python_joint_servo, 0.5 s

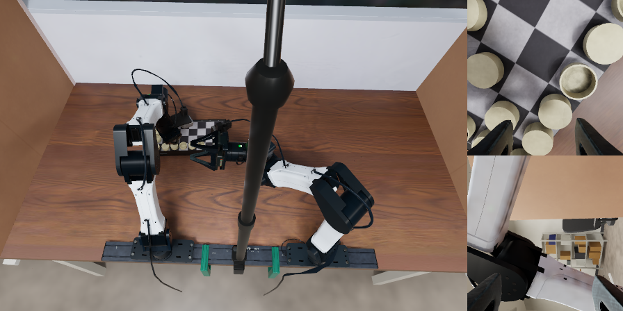R joints 44 94 48 57 -49 105, 221 140 318, -6 99 12, -11 12 -99, 58. L joints 6 117 88 -54 7 60, 413 269 95, 15 -9 -98, -82 -57 -8, 42. Camera -196 21 996, 51 1 -86, 3 -100 1
right.servo_j([0.774, 1.635, 0.837, 0.991, -0.852, 1.832])
right.gripper.move(0.058)
left.servo_j([0.108, 2.036, 1.533, -0.940, 0.120, 1.049])
left.gripper.move(0.042)

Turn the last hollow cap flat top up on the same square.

left.servo_j([0.071, 1.960, 1.456, -0.879, 0.173, 1.035])
